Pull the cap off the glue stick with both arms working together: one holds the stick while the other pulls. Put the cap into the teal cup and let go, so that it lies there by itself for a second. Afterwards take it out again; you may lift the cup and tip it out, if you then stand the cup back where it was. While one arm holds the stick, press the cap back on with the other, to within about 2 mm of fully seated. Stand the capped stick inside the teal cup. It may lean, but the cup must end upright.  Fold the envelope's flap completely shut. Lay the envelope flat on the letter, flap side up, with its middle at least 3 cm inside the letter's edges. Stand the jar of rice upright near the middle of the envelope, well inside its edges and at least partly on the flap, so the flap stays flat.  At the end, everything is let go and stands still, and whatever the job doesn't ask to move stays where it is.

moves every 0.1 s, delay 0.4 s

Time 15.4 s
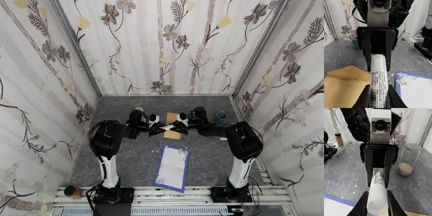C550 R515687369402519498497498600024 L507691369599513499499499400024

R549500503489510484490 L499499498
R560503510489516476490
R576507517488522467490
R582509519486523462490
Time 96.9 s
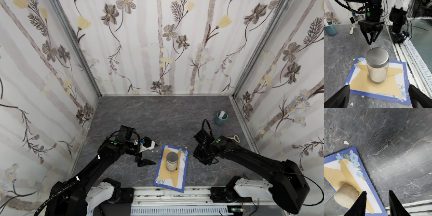C550 R552706328481597511581522445030 L494680324591542494493501400085

hold
hold
hold
hold
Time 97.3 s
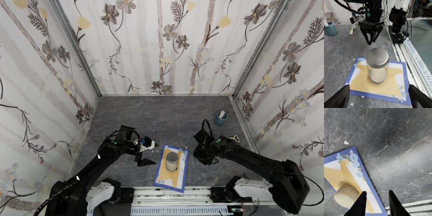C550 R552706328481597511581522445030 L494680324591542494493501400085

hold
hold
hold
hold
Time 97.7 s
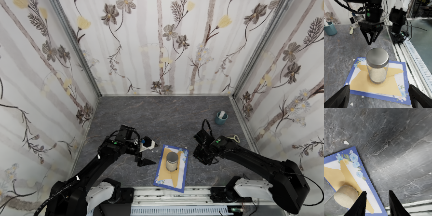C550 R552706328481597511581522445030 L494680324591542494493501400085

done
